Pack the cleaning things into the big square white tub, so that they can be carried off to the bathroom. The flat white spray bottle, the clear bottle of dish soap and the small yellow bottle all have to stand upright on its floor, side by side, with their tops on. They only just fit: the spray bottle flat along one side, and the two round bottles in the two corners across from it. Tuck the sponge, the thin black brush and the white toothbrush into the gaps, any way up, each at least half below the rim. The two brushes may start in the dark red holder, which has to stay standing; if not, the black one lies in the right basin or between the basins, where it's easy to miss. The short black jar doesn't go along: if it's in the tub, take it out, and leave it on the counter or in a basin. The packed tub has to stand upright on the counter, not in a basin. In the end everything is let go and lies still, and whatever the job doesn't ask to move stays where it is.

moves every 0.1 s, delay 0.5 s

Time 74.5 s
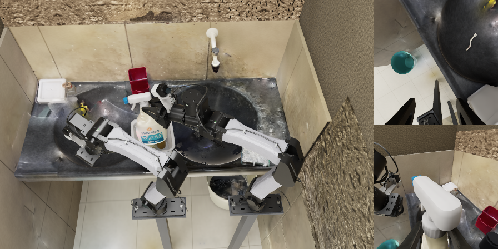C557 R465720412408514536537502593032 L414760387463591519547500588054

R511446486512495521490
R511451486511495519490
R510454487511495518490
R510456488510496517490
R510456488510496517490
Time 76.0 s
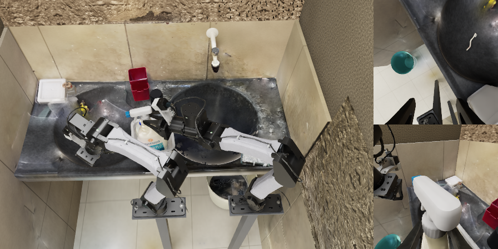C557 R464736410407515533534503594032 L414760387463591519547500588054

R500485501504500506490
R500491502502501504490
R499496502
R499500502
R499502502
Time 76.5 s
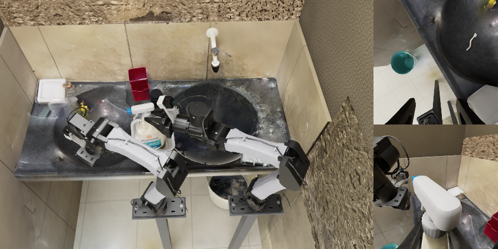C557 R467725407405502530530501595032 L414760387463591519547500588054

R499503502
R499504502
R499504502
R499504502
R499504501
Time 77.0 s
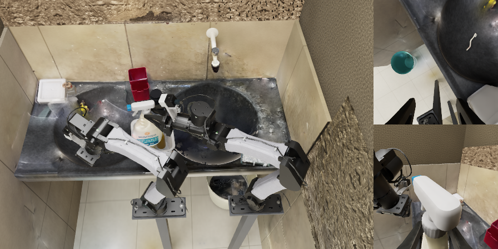C557 R467722407405497530530500595031 L414760387463591519547500588054

R499503501
R499504501
R502502501499500497490
R504502500498500496490
R506505500497500495490
R508507500497500495490
R507518500498500496490
R506529499499500497490
R505539498
R503539499
R502524500502499503490
R500519501503499505490
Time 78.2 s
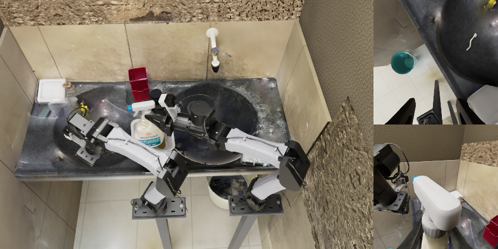C557 R467725408405501531531501595031 L414760387463591519547500588054

R498523502503499505490
R497525501503498504490
R497529501502498503490
R497524501502498503490
R497519500503498504490
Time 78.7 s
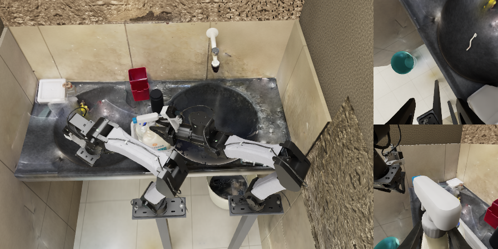C557 R469743408406507532532502595031 L414760387463591519547500588054

R497511499503497504490
R498508498502497504490
R498507498502497503490
R498508498502497502490
R498509498501497501490
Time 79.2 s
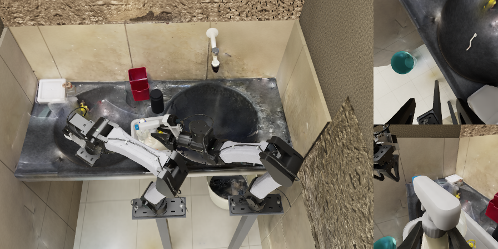C557 R469756410406506533533502594031 L414760387463591519547500588054

R498507498
R498506498
R498507498
R499510498
R499512498
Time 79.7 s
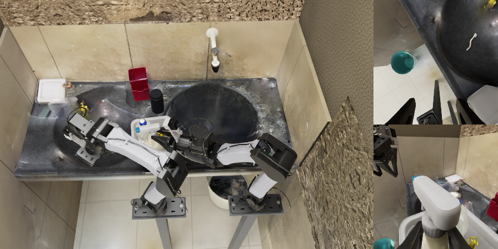C557 R469762410406504533533501594031 L414760387463591519547500588054

R499510498
R498505497
R498503497
R498503497
R498504497
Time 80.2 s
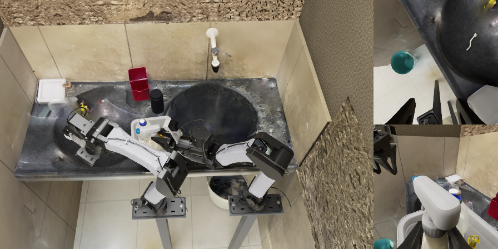C557 R469764410405503533533501595031 L414760387463591519547500588054

R498505497
R499504497
R499503498
R500503499
R500503500
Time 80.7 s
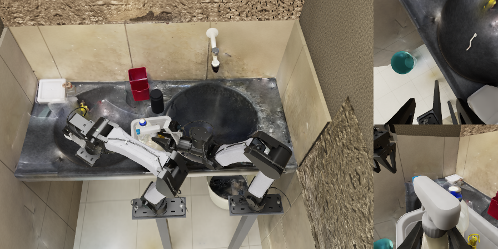C557 R469764410405502532532501595031 L414760387463591519547500588054

R500503500
R500503500
R500502500
R500502500
R500503500
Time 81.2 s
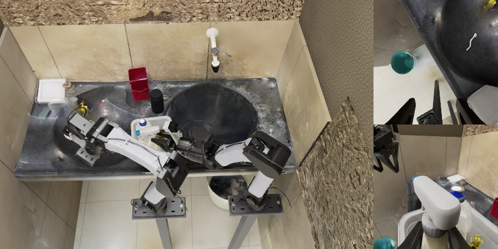C557 R468765410405502530530501595031 L414760387463591519547500588054

R500503500
R500502500
R500502500
R500502500500500499528
R500502500500500499528
R500504500499500499518
R500510500497500496500
R500512500497500496500
R500512500497500496500
R500512500497500496500
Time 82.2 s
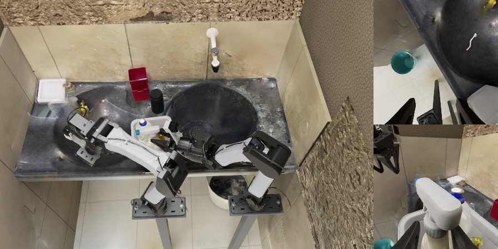C557 R468763410405499530530500595057 L414760387463591519547500588054

R500512500497500496500
R500510500497500496500
R500508500498500497500
R500505500
hold
hold
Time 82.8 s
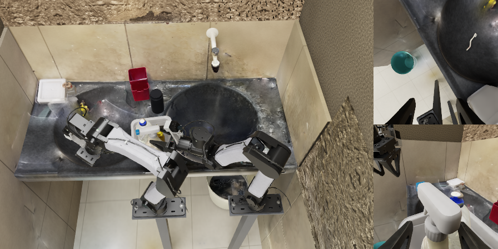C557 R468763410405499530530500595058 L414760387463591519547500588054

hold
hold
R509499497500500501533 L500503503
R517499495500500501533 L499507506500501499500
R528499491500500499517 L498514513499502499500
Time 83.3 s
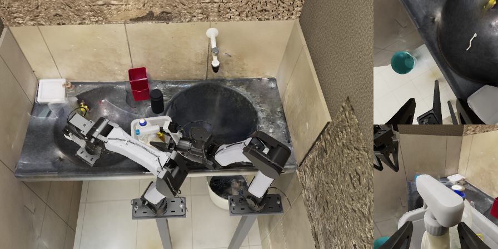C557 R468765410405503530530501595058 L414760387463591519547500588054

R534493489501500499500 L496521518499503499500
R531494491500499495500 L496528524499505499500
R525503493498499489500 L493530524499504500500
R521513495496498484500 L491527524499503501500
R519520494494498480500 L490525524500503502500
R520520496494498479500 L490524523500503502500
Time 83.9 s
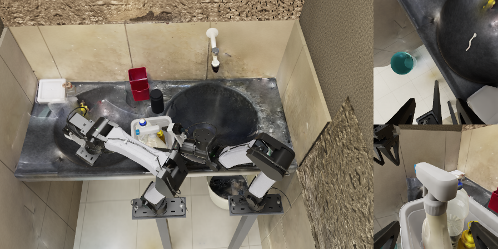C557 R476767408405505531531501595091 L414763390465591520549500587054

R520515496495498480500 L491524522499503502500
R521510497496497480500 L491528526499504502500
R522510496496497480500 L491532529499504502500
R516506496497497485500 L493525521499502502500
R518507495496497484500 L492525522499503502500
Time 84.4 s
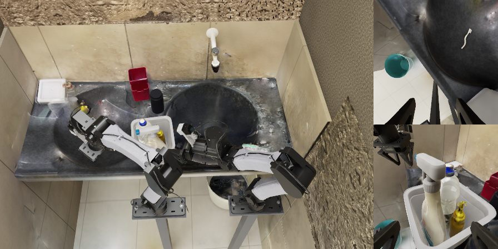C557 R485769407407519531532501595091 L413772398468592522555499584054

R521507495496497483500 L491526525500503502500
R518500497498497487500 L493524522499503502500
R521501496498497485500 L494529523499503501500
R525504496496496482500 L493529525499504501500
R520501497497497485500 L494525521499503501500
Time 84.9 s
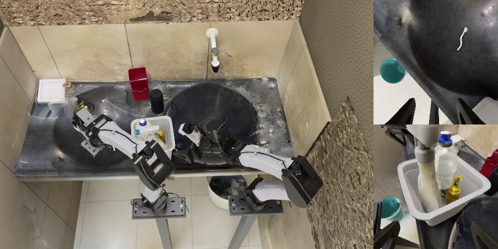C557 R493776406415545528531500595091 L411783408470593523561499579054

R523505497497497483500 L494528523499504501500
R527512496495497480500 L494529526499505502500
R524511498496498482500 L496525522499504501500
R527510500496498480500 L496528524499505501500
R530511499495498478500 L494527527500505502500
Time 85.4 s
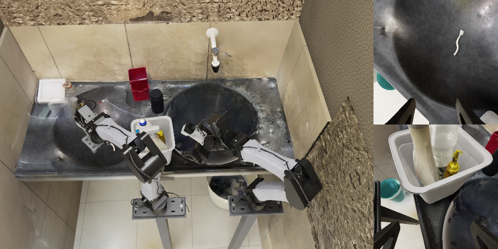C557 R501778407425562525530498595091 L409793417473593524566499575054

R526508501496499482500 L494522524500505502500
R529510500496498480500 L494524527500506502500
R533511499495498478500 L491522532501506502500
R528508501496498481500 L491516530502506503500
R530508501496498480500 L492519532502507503500
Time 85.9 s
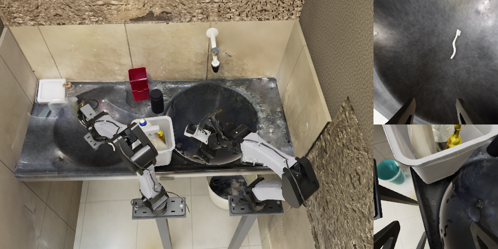C557 R509782407440578518527499596091 L407803425475594525569500572054

R533509500495498478500 L493521533501508502500
R528506500496498481500 L493517530501507502500
R532507500495498479500 L494521532501508502500
R535508500495498477500 L495523533501508501500
R530506500495499480500 L495519529502507501500
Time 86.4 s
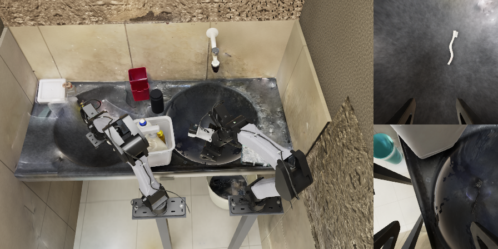C557 R519786408458590513526498597091 L406814433478594524573500569054

R533506500495498478500 L497520528501507501500
R536506501494498476500 L498519527501507501500
R541507503493498472500 L497521531501508501500
R544508503492498470500 L498523531501508500500
R545507502492498469500 L500525529501508500500
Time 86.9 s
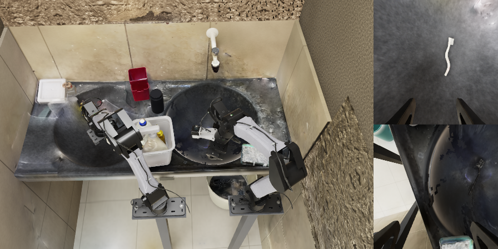C557 R528791410479597508525497597091 L403823443479594525577501564054

R545506502492498469500 L500525530501508499500
R544504502491498469500 L500526530501508499500
R541501501491498471500 L501525530501508499500
R535498500493497476500 L503520523501507499500
R532495499493497477500 L505516518500507499500
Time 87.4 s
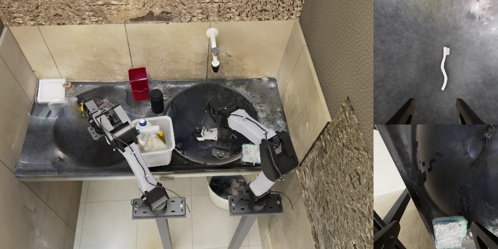C557 R537795412503600502523498597091 L401830450479595525580502560054

R530494498493498478500 L505512515500506499500
R528495498493498479500 L504511514501505499500
R526494497493499481500 L506512511500505498500
R522491496494499485500 L507511509500504498500
R520491496495500485500 L507510508500504498500
